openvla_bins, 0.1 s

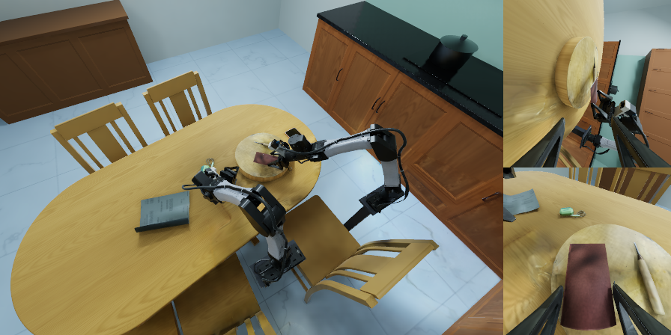R 100 -42 1102, -80 12 59, 26 -82 52, 66. L -74 31 1007, 45 -43 78, 19 -81 -56, 62. Camera 1007, 0 -55 -84

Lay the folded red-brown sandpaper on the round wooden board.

126 128 133 128 128 129 170 128 128 128 128 128 128 170
